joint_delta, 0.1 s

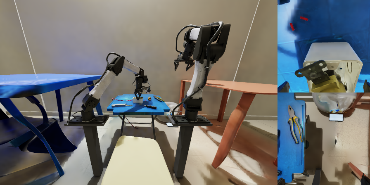R joints -14 77 100 -85 -6 -12, 272 -358 318, 47 0 -88, 0 -100 0, 92. L joints -43 133 113 -72 0 57, 325 2 52, -1 1 -100, -98 19 1, 91. Camera -417 2 301, 97 0 -26, 0 -100 0

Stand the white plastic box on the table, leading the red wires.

L501489453530499491501
